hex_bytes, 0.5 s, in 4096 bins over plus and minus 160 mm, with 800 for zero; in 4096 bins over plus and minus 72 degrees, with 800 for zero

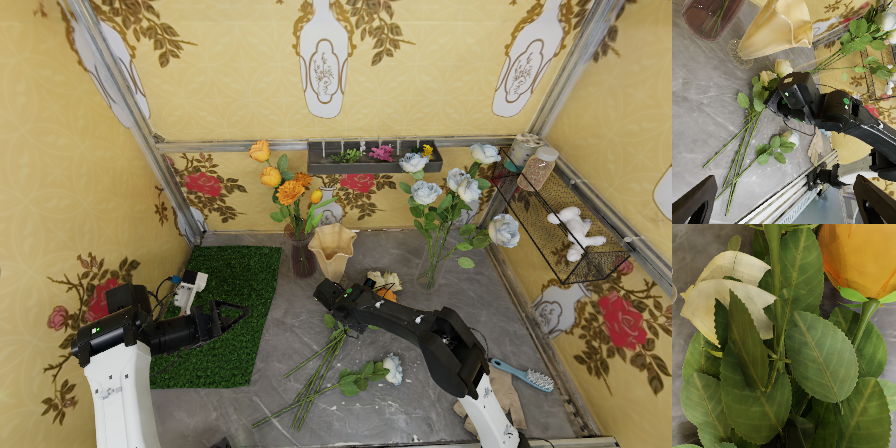R 58 842 416, 17 91 38, 84 7 -53, 2. L -217 571 281, 71 48 51, 62 -77 -13, 94. Camera 877, 0 72 70, 100 0 0

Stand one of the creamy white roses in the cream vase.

AD883A5457EF951824FFF8048027F5802806805000
